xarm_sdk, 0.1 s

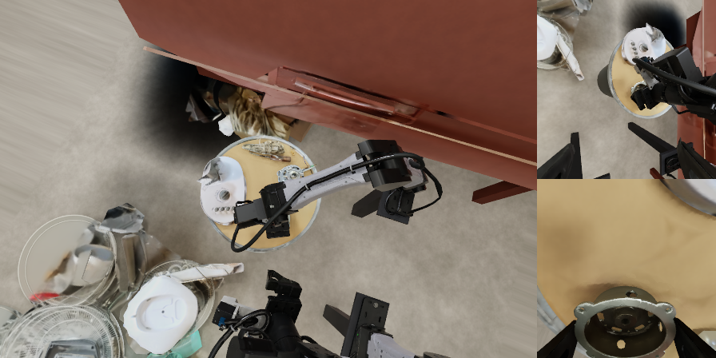R 342 0 31, -2 -1 -100, 44 -90 0, 82. L 305 192 296, 41 -41 -82, -2 -90 44, 91. Camera 318 133 991, 8 -24 -97, -95 -32 0
right.set_servo_cartesian([341.6, -0.3, 31.4, -179.9, 0.9, 26.3])
right.set_gripper_position(755)
left.set_servo_cartesian([305.3, 192.4, 296.4, 151.8, -22.0, 9.9])
left.set_gripper_position(847)

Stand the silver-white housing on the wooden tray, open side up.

right.set_servo_cartesian([341.6, -0.3, 30.9, -179.9, 0.9, 26.3])
right.set_gripper_position(611)
left.set_servo_cartesian([305.3, 192.2, 296.5, 151.7, -22.0, 9.9])
left.set_gripper_position(848)
